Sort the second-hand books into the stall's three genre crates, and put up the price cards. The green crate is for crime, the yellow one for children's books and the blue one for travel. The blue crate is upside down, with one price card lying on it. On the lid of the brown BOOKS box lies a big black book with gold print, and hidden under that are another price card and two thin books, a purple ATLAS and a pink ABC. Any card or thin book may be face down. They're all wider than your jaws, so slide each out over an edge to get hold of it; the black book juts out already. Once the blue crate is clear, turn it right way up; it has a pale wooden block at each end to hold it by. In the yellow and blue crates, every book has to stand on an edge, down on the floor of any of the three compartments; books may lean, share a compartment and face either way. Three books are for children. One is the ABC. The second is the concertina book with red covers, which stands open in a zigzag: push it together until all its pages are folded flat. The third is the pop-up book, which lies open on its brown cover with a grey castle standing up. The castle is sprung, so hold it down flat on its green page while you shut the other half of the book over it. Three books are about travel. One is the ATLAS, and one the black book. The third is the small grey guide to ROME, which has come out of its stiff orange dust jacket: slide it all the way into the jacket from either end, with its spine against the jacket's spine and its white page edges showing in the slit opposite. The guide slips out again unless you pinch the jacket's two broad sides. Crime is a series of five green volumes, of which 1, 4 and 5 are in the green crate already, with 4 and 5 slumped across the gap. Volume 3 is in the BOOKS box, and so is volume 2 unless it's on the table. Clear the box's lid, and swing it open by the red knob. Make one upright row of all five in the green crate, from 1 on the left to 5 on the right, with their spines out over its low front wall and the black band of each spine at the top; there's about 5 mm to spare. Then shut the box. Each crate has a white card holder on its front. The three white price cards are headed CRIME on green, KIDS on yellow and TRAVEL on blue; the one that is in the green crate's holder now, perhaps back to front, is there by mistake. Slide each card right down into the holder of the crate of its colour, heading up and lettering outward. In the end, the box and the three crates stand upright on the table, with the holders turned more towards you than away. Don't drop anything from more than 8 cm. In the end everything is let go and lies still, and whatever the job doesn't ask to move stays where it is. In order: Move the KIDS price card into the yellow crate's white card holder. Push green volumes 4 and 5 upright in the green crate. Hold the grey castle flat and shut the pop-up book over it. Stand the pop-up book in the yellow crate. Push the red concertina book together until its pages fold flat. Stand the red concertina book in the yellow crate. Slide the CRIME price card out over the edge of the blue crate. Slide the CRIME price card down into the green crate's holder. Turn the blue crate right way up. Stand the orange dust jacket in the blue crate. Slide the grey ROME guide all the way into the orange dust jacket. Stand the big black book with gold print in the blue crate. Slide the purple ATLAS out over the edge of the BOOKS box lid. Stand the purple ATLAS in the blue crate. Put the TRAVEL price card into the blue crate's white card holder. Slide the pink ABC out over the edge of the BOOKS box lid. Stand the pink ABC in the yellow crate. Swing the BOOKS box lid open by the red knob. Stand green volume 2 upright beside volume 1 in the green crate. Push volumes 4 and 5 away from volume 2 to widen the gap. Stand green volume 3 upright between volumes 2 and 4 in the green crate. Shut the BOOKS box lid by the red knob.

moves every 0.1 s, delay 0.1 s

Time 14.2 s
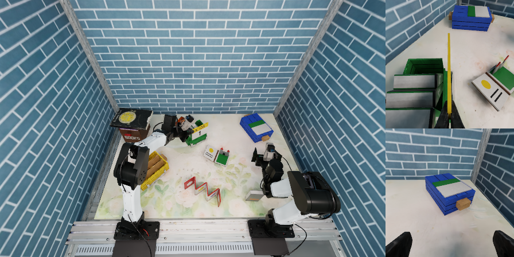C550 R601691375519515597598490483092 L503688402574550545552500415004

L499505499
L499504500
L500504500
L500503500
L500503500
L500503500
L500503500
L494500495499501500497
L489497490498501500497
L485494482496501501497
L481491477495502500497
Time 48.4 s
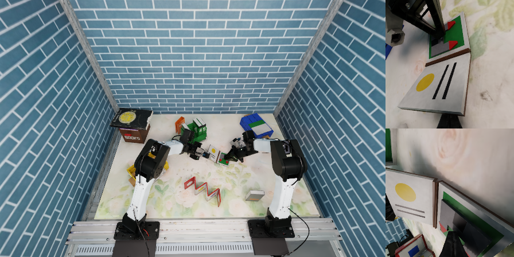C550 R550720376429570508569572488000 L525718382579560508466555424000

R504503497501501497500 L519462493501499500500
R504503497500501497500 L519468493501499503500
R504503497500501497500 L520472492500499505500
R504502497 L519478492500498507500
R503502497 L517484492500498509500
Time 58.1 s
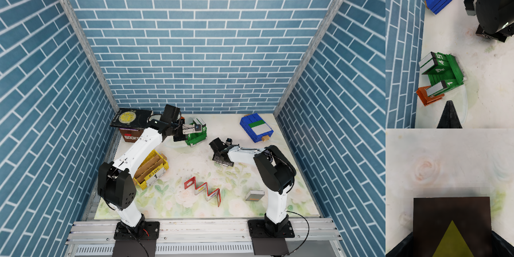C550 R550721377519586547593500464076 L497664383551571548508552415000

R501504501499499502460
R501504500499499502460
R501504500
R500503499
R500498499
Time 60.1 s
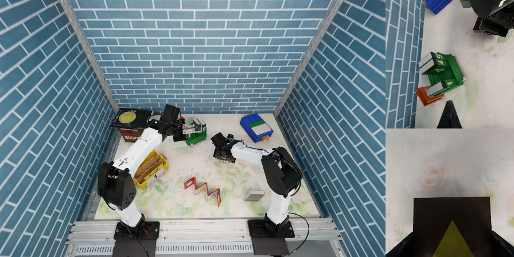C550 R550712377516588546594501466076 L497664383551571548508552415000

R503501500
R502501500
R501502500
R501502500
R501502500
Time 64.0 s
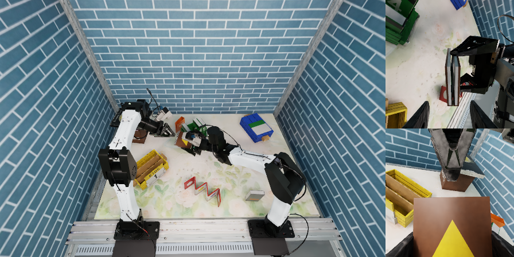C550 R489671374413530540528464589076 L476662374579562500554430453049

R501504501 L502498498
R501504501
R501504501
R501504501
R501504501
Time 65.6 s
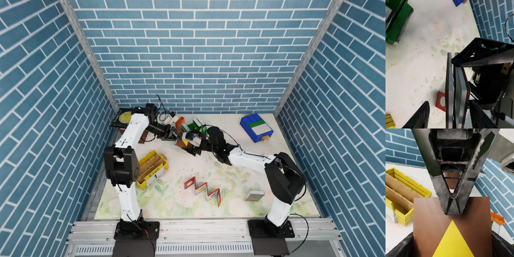C550 R490672374414531540529464589076 L484670374580560496553427457049

L505497498504499500500
L502496499504499500500
L500494499504499500500
L499493498504499500460
L499493498504500500460
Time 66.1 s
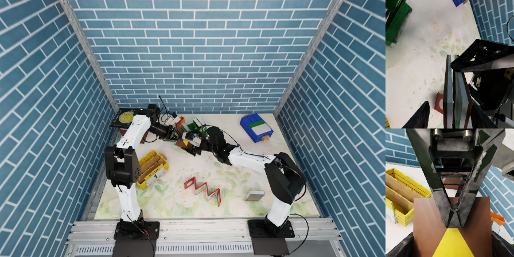C550 R490672374414531540529464589076 L486671374580560497553427457040

L499494497504500500469
L498496499503499501481
L498496499502499501481
L498496499502500501481
L499498499
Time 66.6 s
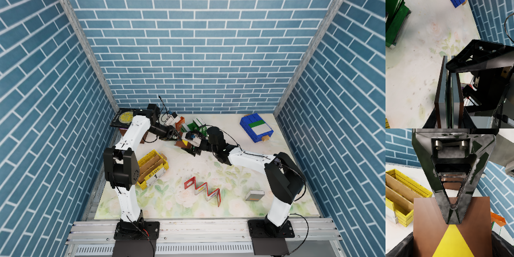C550 R489672374414531540528464589076 L486670373580560498553428455020

R501502501
R501502501
R501502501
R501502500
hold
R501502500
hold
R501502500
R501502500
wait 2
R501502500
R501502500500500499516
R501502500500500500516
R501502500500500499514
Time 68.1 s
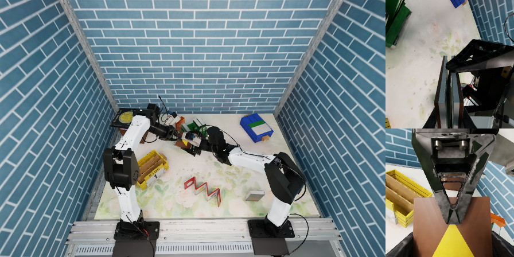C550 R489672374414530540529464589083 L486669373579561499553429454020

hold
hold
hold
R507496497
R514494495
R520493491
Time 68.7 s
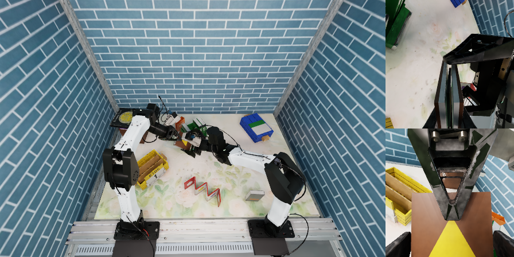C550 R490673374414532540528464589090 L486669373579561499553430453020

R522490488
R520487488
R516488488
R513493489
R512496490
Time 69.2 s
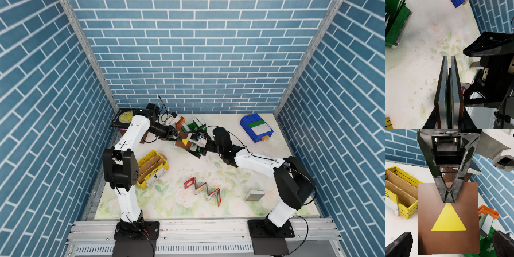C550 R496670371415531542529463588090 L486669373579561499554429454020

R511497491
R511496491
R511494490
R510494491
R507495492
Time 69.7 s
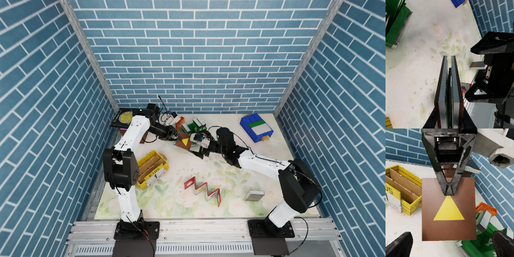C550 R500669370415531541529463588090 L486669373579561499554429454020

R504497494
R503499494
R503500494
R503499495
R502497497
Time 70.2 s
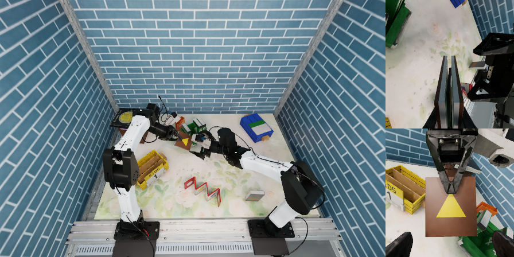C550 R501669369414531540528464589090 L486669373579561499553429454020

R501497499
hold
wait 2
L490504501502500505490
L481507502505499510490
L461514500509500521490
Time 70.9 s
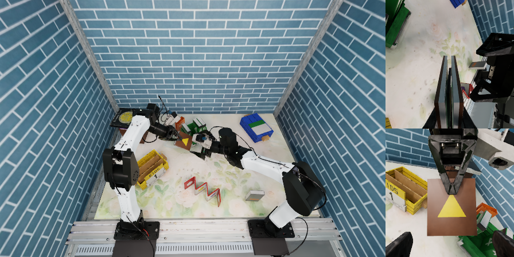C550 R501668368414531540528464589090 L486669373579561499554429454020

L442520499513501531490
L423522494515504540490
L412519488516507546490
L407516480512511549490
L405516474508514551490
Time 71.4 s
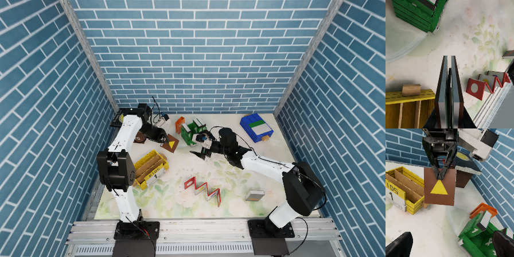C550 R501668368414531540528464589090 L468675374559581506570453447020

L410520470500514548490
L415523468495514545490
L432522472493512536490
L447518476493509528490
L465509482496506520490
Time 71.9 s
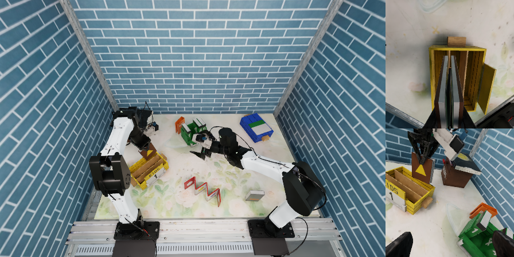C550 R501668368414531540528464589090 L439683366514599502574491434020

L476502487498504514490
L482498490499503510490
L485496492500502509490
L486496492500501508490
L486496492500500508490
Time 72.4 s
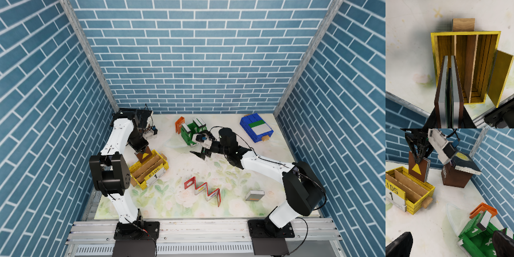C550 R501668368414531540528464589090 L435685364506600499572495430020

L488497492500500507490
L491498494499500505490
L494500496499500503490
L497501498
L499502498
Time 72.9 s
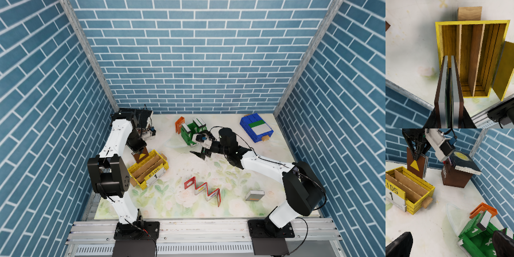C550 R501668368414531540528464589090 L432684363499600500572500430020

L501501499
L501501499
hold
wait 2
L501508500
L501515500
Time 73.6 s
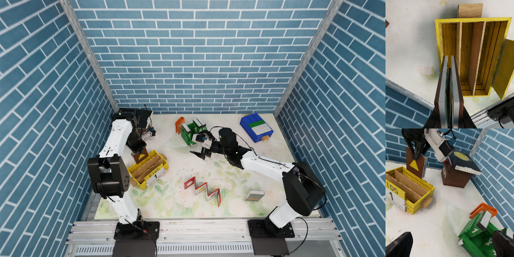C550 R501668368414531540528464589090 L431684362499600499572500430020

L501524501500499500490
L501528505
L501531508503499500490
L501533510504499500490
L501531510504499500490
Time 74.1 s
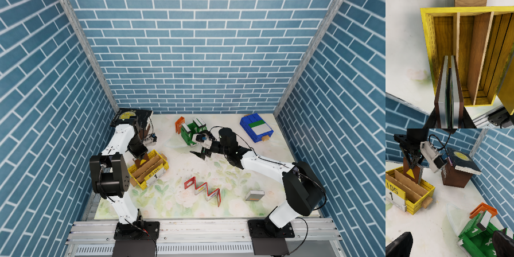C550 R501668368414531540528464589090 L431695360499600495572497430020

L501529511504499500490
L501524511504499500490
L501521511504499500490
L501515510
L501510508
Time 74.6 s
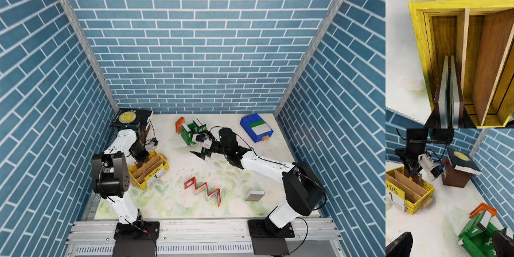C550 R501668368414531540528464589090 L431704360499600497572499430020

L501507507501499500514
L501507505500499500514
L501507504500499500512
L502507504
L502507503
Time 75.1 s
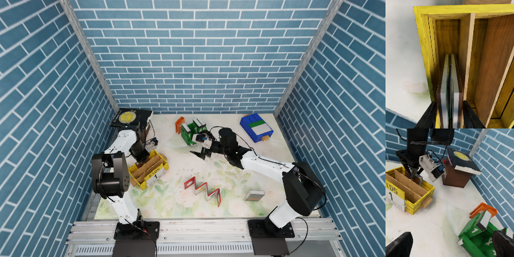C550 R501668368414531540528464589090 L431704362498600499572501430032

L501506502
L501499500
L501490499
L501478500
L501467500
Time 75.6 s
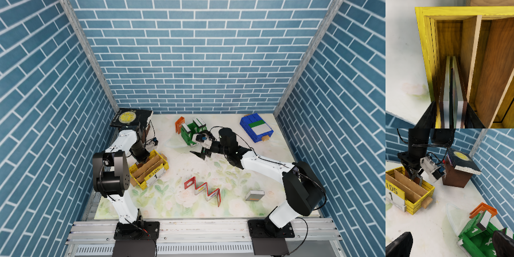C550 R501668368414531540528464589090 L431705362499600498573500431032

L501466501
L501470497
L501479494
L501484494
L501487496
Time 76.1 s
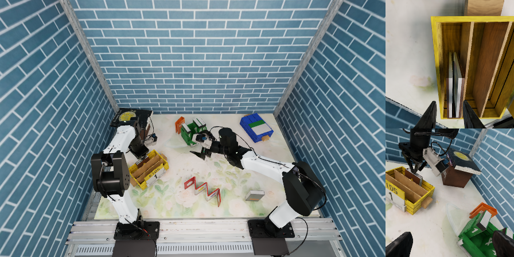C550 R501668368414531540528464589090 L431698363499600498573500431032

L501488498
L501488500
L501488500
L501489501
L501492500
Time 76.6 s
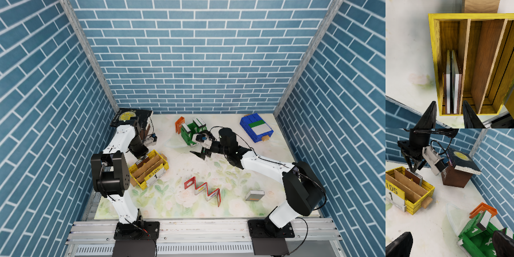C550 R501668368414531540528464589090 L431697362499600497573499431032

L501494500
L501497500
hold
hold
hold
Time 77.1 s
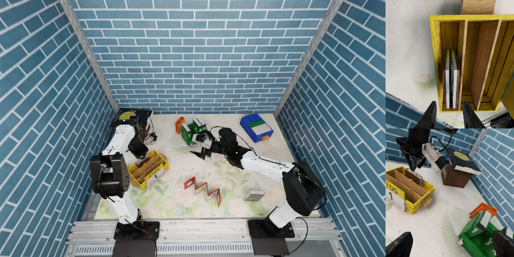C550 R501668368414531540528464589090 L431695362499600498573500431032

hold
R506505495500500496500 L509498503501501497500
R513509490501500491500 L519495504502502494500
R524518480502499484495 L539490506504503487500
R533522471503498479495 L556487506504503481500
R537524467503496477480 L572488502502503475485
R537528467502495476482 L582489498500503471485
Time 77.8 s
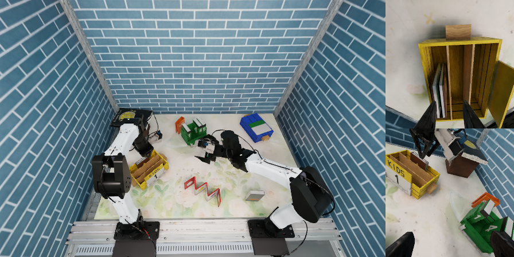C550 R508673363419543539521459588082 L443692364509600502569495428029

R537532467501494475473 L582499486492502471482
R538535466501493475482 L579507477486501472490
R540534464501492475474 L565516469480499478487
R541531463501491475482 L553525462475499482493
R541529462500490476474 L540531460472498488500
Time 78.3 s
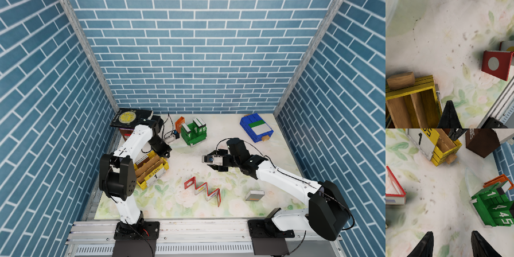C550 R522683351431563536502452588039 L472691358537593492560470426000

R541529461500489476482 L533533458471497491500
R543532458498488476479 L528533456471497494500
R544534455497487475488 L525532455471497495500
R544537445495481476491 L520531462475497496500
R543540435493475477500 L515529469479497497500
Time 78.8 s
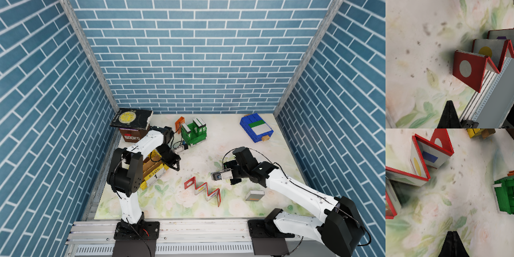C550 R536692337446579529477454585001 L484700344544583467557445438000

R529539429492468484500 L509520480486497498500
R516536427491464491500 L506514489491497498500
R502527439491467498500 L503510493494498498500
R494519452492473503500 L502510494494499498500
R493509470494483504500 L501510493494499498500
